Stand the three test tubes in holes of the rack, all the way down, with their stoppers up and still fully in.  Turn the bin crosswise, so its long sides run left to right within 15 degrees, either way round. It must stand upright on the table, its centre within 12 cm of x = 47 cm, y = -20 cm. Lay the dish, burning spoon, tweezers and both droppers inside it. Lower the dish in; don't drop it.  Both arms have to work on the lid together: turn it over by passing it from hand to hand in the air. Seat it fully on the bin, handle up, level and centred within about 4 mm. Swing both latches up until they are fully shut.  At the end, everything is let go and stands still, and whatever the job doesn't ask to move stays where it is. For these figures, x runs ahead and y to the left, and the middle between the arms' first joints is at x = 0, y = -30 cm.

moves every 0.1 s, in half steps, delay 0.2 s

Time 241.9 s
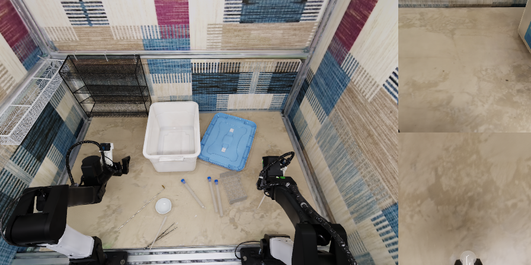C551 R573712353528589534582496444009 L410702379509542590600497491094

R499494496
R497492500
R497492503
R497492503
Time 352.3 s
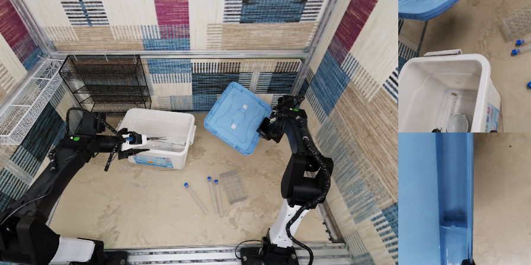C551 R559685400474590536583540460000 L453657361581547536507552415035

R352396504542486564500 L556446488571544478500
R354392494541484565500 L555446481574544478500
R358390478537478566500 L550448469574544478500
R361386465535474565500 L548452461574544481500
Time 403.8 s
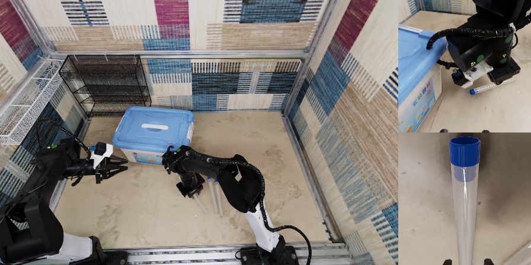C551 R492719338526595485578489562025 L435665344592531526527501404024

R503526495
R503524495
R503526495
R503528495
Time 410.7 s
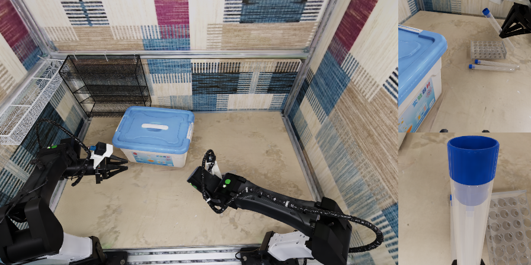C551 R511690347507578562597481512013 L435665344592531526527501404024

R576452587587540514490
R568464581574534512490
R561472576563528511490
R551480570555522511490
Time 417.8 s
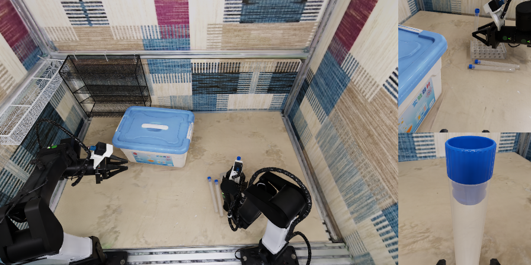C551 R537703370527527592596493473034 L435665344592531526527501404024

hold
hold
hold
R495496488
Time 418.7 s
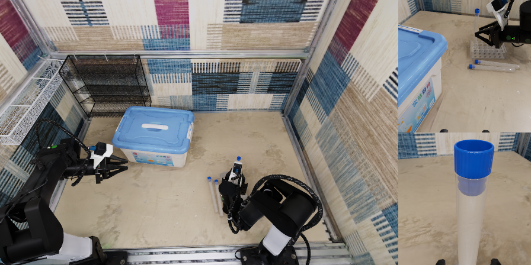C551 R535699367526529592596494474034 L435665344592531526527501404024

R478546474410484494500
R474560470397476494500
R473556466397474500495
R470554460396474503495
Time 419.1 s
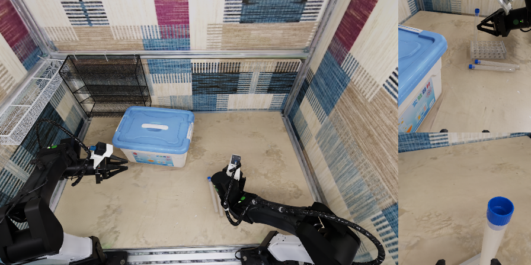C551 R529693365520549585598496480034 L435665344592531526527501404024

R465558456396472503494
R461550455399472506500
R456544453402474506500
R454540453403472505500
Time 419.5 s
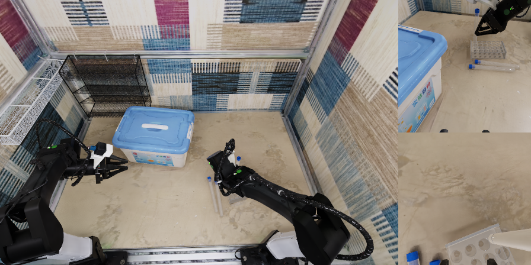C551 R524699365512581557599491492029 L435665344592531526527501404024

R449542451403472502500
R452544449402474500500
R458538446409476500500
R467532444416478499500
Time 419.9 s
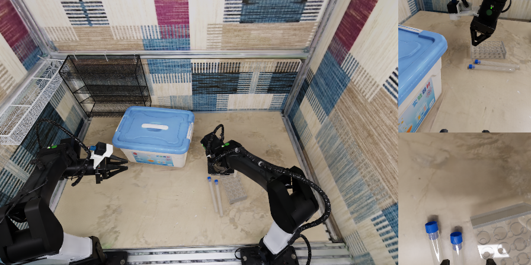C551 R515706364508598519599491506028 L435665344592531526527501404024

R477520443428482499500
R484510448438486499500
R492502451448488498500
R496496456456492498500
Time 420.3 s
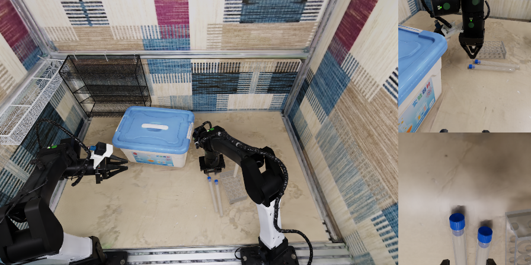C551 R508713362509599486598494517028 L435665344592531526527501404024

R502492456465494499500
R506490461472496498500
R507490465476498500500
R505490469482498500500
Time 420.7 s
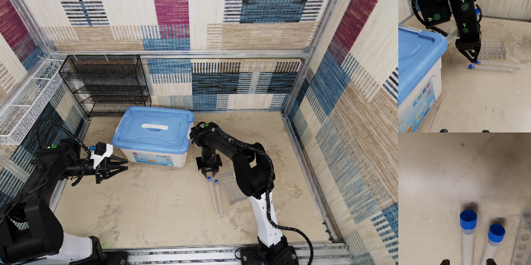C551 R506715360510596474598495521028 L435665344592531526527501404024

R505490472482500500500
R505490472484500500500
R505490472484500500500
R506492473484500500500
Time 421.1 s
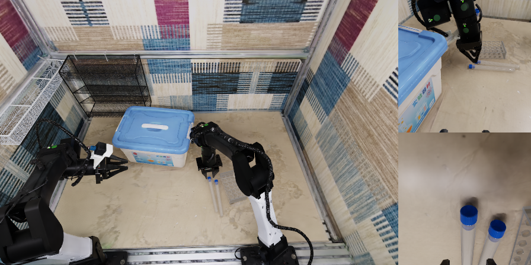C551 R506715359511595472597495522028 L435665344592531526527501404024

R506492473484500500500
R506492473484500500500
R506492473484500500500
R506492473484500500500
R506492476486500499500
R503494482489500499500
R501496489493500501500
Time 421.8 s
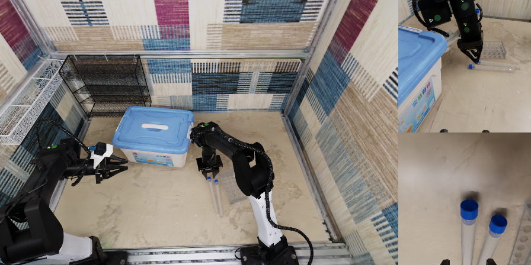C551 R507714357511594469597496522028 L435665344592531526527501404024

R500498494
R502498496
R502498496
R502498496
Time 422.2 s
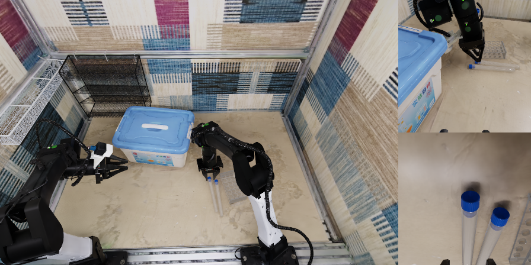C551 R507714356510594466597498522028 L435665344592531526527501404024

R502498496
R502498496
hold
hold
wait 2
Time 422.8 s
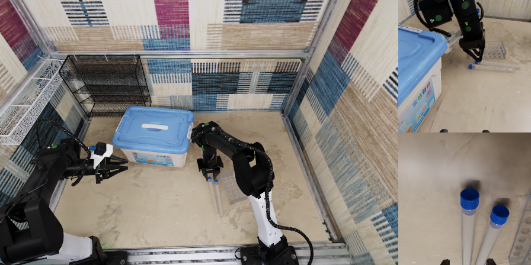C551 R507713355510593465597498522028 L435665344592531526527501404024

R499506498
R499512496
R499512496
R499518496
R499522493
R499522493
R498524494
R496524495
R496524495
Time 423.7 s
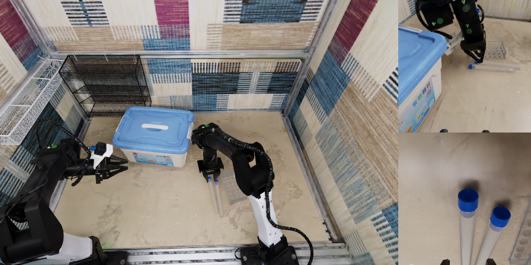C551 R508715354511593464597498522028 L435665344592531526527501404024

R498524494
R496524495
R496522495
R498524494
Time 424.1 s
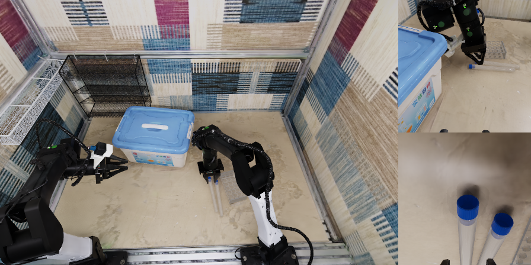C551 R508717354511593464597498522028 L435665344592531526527501404024

R498526494
R498524494
R496522495
R496524495
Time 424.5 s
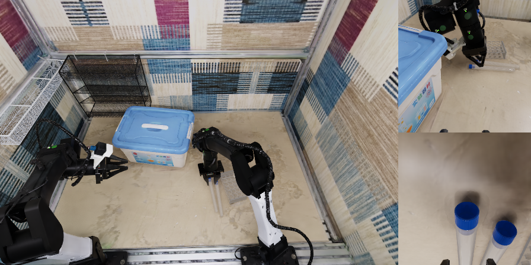C551 R508720353511593464597498522028 L435665344592531526527501404024

R496524493
R496524493
R496526493
R496524493
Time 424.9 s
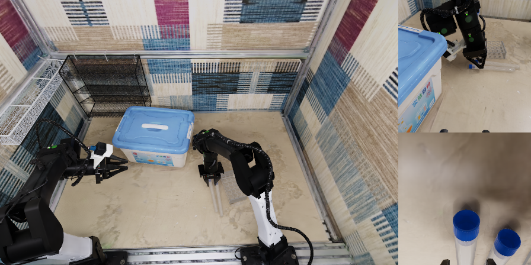C551 R508722353510593464597498522028 L435665344592531526527501404024

R496524493
R495526491
R495524491
R496526490
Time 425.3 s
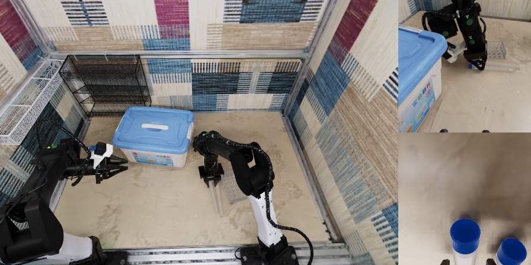C551 R509724352510593464597498522028 L435665344592531526527501404024

R495526491
R494526490
R500500500
hold
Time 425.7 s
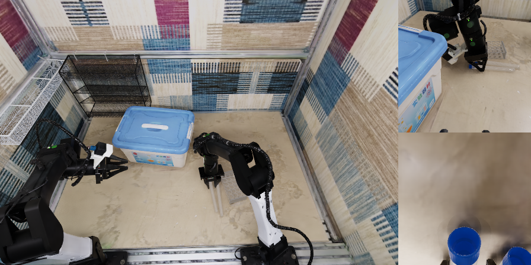C551 R509725352510593465597498522028 L435665344592531526527501404024

R500498500
hold
R502500499500500500484
R503500500500500500484
R502500499500500500479
R502500499500498500485
R502500499500500500487
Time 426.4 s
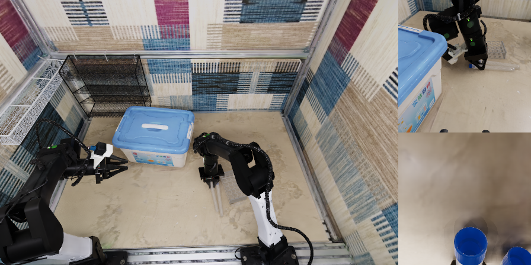C551 R509725352510593465597498522014 L435665344592531526527501404024

R502500499500500500487
R502500499500500500487
R502486499
R501470502
R501444504
R498422507
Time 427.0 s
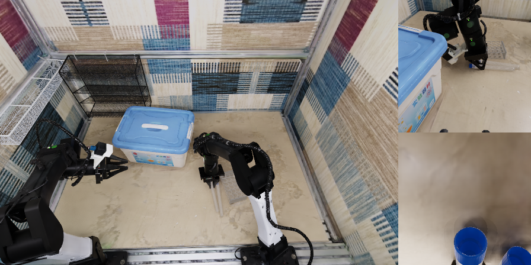C551 R509725352510593464597498523013 L435665344592531526527501404024

R500420503
R503426497
R506444492
R506456492
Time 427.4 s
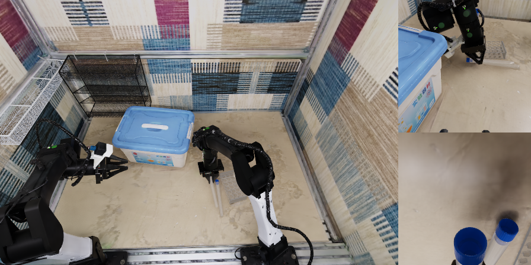C551 R508717354510593464597498523013 L435665344592531526527501404024

R505466493
R503470497
R500472500505500503490
R500472503507500505490
